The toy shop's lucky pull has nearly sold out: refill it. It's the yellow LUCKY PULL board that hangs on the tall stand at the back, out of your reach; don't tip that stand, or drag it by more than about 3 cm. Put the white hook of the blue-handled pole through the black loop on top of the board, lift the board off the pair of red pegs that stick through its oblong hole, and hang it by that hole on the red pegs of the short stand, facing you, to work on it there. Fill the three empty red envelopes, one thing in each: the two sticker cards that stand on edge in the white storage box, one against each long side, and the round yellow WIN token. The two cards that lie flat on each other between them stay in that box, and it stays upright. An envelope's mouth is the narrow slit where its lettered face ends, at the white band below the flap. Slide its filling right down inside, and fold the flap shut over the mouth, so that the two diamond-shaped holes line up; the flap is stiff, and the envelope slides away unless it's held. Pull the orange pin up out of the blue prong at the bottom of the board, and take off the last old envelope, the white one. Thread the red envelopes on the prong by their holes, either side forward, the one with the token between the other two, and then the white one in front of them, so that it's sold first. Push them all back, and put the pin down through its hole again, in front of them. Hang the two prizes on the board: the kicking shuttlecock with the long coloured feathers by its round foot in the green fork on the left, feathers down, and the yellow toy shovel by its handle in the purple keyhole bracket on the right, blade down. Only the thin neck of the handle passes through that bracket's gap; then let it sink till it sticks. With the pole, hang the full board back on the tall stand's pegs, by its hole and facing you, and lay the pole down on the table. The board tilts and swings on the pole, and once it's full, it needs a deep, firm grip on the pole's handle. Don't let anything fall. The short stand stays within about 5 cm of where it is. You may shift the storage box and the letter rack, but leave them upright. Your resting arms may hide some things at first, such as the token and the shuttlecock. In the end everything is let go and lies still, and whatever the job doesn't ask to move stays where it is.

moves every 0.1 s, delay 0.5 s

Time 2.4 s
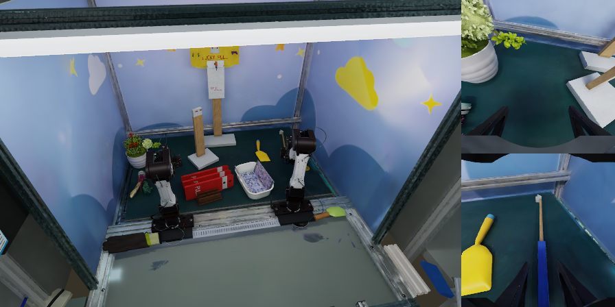C539 R589750567505548588600501494045 L412743534482546587596489526094

hold
hold
hold
hold
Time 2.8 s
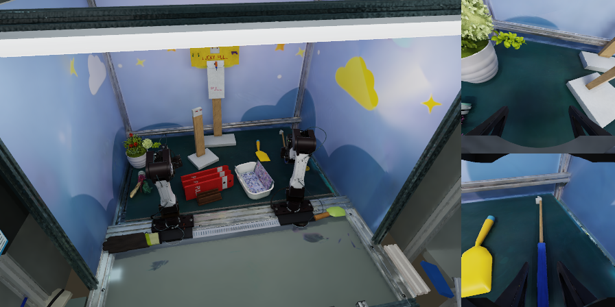C539 R589749567505547588600501494045 L412743534482546587596489526094

hold
R500505503502500499500
R500509506504499499500
R500517508504499499500
R500517507503499500500
R500512507504500500500
R500507505503500500500
R500505504
R499504503
R499505503501500500500
